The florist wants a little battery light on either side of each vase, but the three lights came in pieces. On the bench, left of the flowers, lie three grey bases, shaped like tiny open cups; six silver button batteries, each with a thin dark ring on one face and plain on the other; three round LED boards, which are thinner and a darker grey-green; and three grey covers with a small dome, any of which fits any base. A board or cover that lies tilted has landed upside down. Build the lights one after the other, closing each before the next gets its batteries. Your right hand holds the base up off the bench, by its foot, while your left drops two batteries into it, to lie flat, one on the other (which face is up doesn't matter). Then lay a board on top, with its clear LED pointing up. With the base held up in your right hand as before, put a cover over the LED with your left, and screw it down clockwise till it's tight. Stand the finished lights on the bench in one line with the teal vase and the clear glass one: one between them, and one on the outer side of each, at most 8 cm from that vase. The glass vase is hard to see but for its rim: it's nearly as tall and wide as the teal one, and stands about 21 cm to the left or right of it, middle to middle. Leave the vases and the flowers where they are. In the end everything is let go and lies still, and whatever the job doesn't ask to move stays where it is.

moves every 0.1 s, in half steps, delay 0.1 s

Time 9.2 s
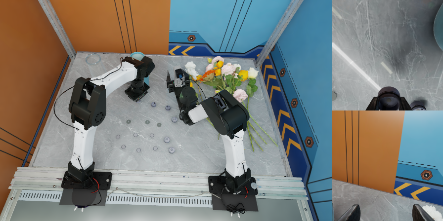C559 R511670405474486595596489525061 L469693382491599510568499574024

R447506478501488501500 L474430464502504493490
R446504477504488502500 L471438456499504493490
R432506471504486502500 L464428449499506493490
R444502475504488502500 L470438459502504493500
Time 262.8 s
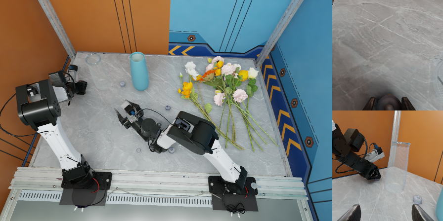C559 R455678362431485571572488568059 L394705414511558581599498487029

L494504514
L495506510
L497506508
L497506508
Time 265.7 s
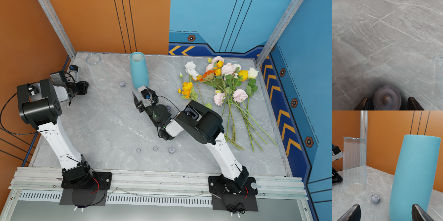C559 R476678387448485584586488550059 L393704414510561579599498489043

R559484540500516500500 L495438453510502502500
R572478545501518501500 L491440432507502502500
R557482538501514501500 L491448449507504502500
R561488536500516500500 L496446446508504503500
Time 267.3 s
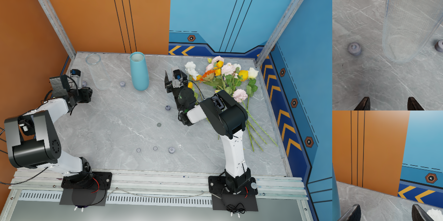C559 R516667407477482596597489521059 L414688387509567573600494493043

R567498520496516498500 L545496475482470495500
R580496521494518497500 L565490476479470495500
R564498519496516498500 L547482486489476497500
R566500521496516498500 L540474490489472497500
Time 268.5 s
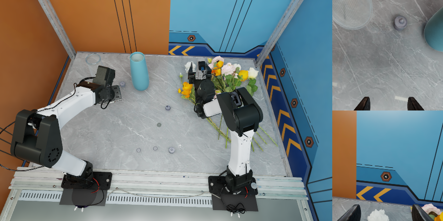C559 R548665415500483598599489498059 L448686380501585552597487520043

R569508513496516498500 L543500476479470498500
R582508514496520498500 L560500477476468498500
R568508511496516498500 L546500479483476499500
R538508506496510498500 L542500478482474501500
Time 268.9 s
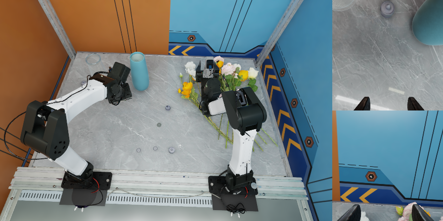C559 R559664417509483598599489489059 L459685377499591542594486532043

R511508503496504498500 L543502479477472502500
R501508501 L561500484476472501500
R501508501 L546502482480478502500
R501508501 L542506480477476502500
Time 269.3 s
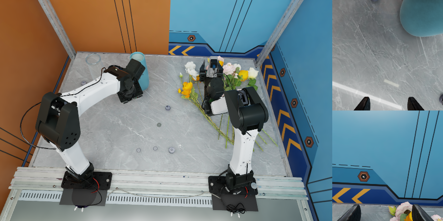C559 R560665417509483598599489489059 L470685378498594535590486541043

R501508501 L546506482474474502500
R503506500 L567506487472474499500
L552508479477482499500
L549508474475480499500
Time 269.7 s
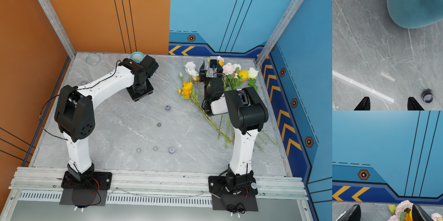C559 R560666418509484598599489489059 L481685379498596527586488550043

L549508474470478500500
L569506483468476497500
L549510476473482500500
L544514468472482499500
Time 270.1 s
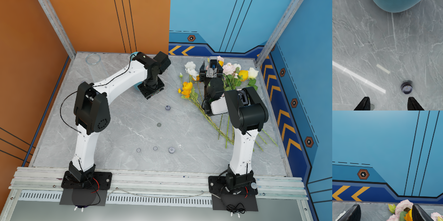C559 R560666418510484598599489489059 L493685381501598519580488558043

L545512466472480499500
L566512477472478493500
L546514473476482498500
L531534466474488505500
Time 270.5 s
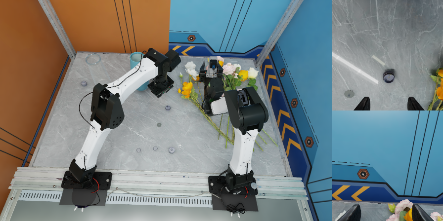C559 R560666418510485598599488489059 L504685382506599513575487565043

L517544465477490510500
L521548475481492509500
L517546474481494509500
L502542473484496509500
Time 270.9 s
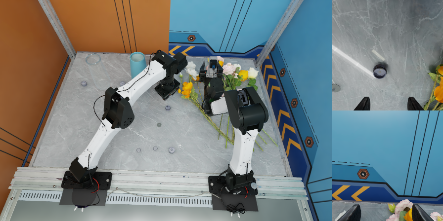C559 R560666418510485598599488489059 L510691380505600507573491568043

L491534476487496509500
L484532477488498511500
L492516486493498507500
L496508490
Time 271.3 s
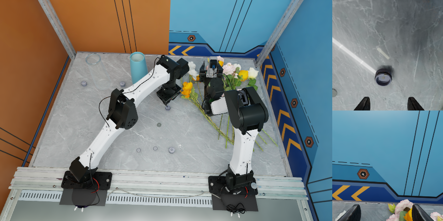C559 R560666418510485598599488489059 L510697379502600502572497569043

L495514488496498504500
L493522487494500505500
L494522484493500507500
L495508486496500504500
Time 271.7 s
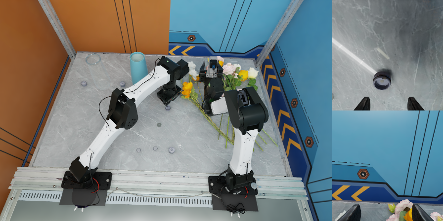C559 R560666418510485598599488489059 L510699379502600502572497569043

L495504486496500504500
L492506486494500505500
L492500486496500504500
L492500486494500505500
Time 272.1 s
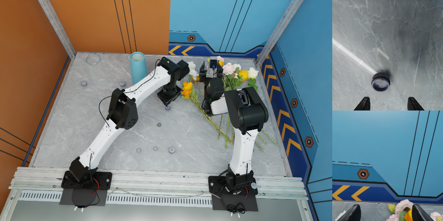C559 R560666418510485598599488489059 L510700379502600502572497569043

L492500486494500505500
L491500487494500505500
L492504488496498504500
L493506493
L495506494
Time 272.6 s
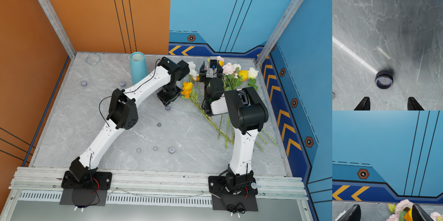C559 R560666418510485598599488489059 L509700378500600500572500569043

hold
hold
L501494501
L503492503
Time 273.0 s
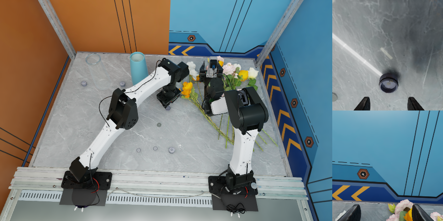C559 R560666418510485598599488489059 L509701377499600499572501570043

L503492503
L503492503
L503492503
L503492503
L503492503
L503504503
L501512501501502499500
L500518500
L501512501
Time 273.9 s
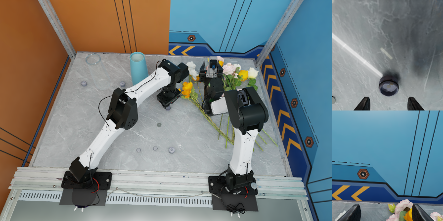C559 R560666418510485598599488489059 L508704377498600498572502570043

L504506504
L507504505503502494500
L506504503
L504508502
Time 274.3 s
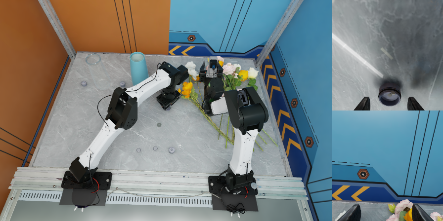C559 R560666418510484598599488488059 L509706377499600499572502570043

L503508503
L503502503
L503496503
L503492503
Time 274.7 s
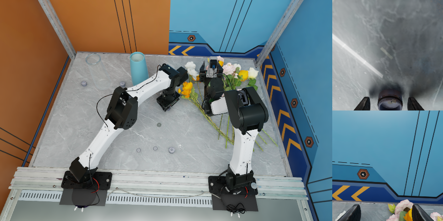C559 R560666418510484598599488488059 L509708377499600499572501570043

L501492501
L501492501
L500492500
L500492500
L499494501
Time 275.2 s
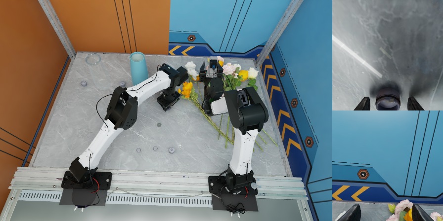C559 R560666418510484598599488488059 L509707377500600499572500570043

hold
hold
L497504500
hold
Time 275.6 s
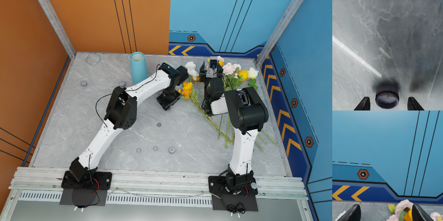C559 R560666418510484598599488488059 L509707377500600500572500569043

hold
hold
hold
L500500500501500501466
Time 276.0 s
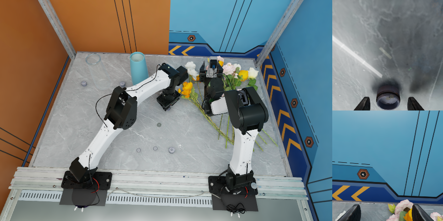C559 R560666418510484598599488488059 L509707377500600500572500569043

L500500500501500501466
L500500500500500500482
L500500500500500500488
L499500501500500500488
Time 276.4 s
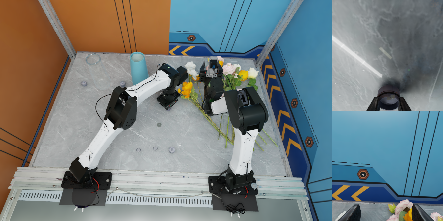C559 R560666418510484598599488488059 L509707377500600499572500569022

L500500500500500500488
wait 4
L494472500
L490442498
L487420498
R469500496500494500500 L471410492500500497490
R439500491500488500500 L450420481499500499490
R417500487500482500500 L432432473494500500490
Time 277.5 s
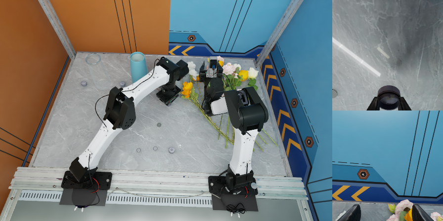C559 R558666417509484598599489490059 L507695376502600501573498568022

R406500484500480500500 L426440479496500496490
R409500481500480500500 L427448483497500494490
R414500481500482500500 L433460483499502493490
R414500478500482500500 L438460486500502492490
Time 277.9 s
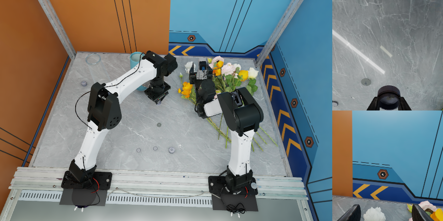C559 R543666414497484599599488501059 L494685372503600499572499569022

R415500476500480500500 L438460486502502490490
R416502474500482500500 L440460488500502492490
R416508477500482500500 L438460486500502492490
R413514477500480500500 L438462486500502492490
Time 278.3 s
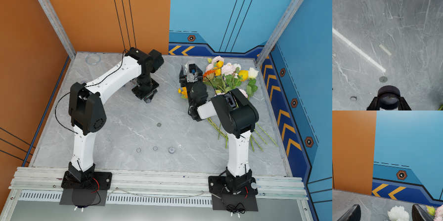C559 R529666410487484598599488511059 L483678369507600500572495570022

R413518480500480500500 L436464481499504493490
R410526480500480500500 L434464482497504494490
R406534481497480500500 L433462480497504494490
R403542481497480500500 L432464476495504494490
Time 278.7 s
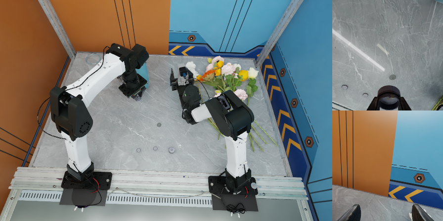C559 R516666405477483596597489521059 L472670367511599502571491570022

R403544478496480498500 L433468472495504494490
R406542475499480499500 L436470472493504495490
R409540473499480499500 L439472472493504495490
R436534483499486499500 L460484480494506497490
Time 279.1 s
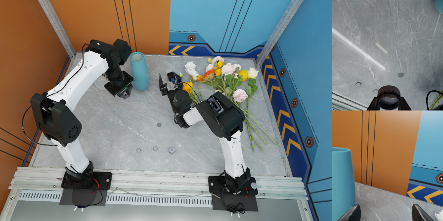C559 R502669400467483593594489531059 L461664364514599503571488570022

R436534481499486499500 L470498482493506498490
R430534475499484499500 L477510484493506501490
R415538467499482499500 L474514486493504501490
R429538473497484497500 L478512491
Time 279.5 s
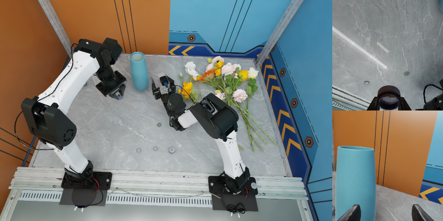C559 R493671396461483590592489538059 L456663361514599501572489569022

R432540473497484497500 L486506497
R433540469497484497500 L497504500
R419542460497482497500 L500504500
R432540468497484497500 L500506500
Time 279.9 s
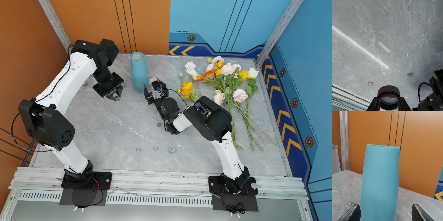C559 R483673390454483587589489545059 L454663361513599501572490568022

R432536462497484497500 L500506500
R436532458497484497500 L500506500
R427532448497482497500 L500504500
R441532460497484497500 L500504500
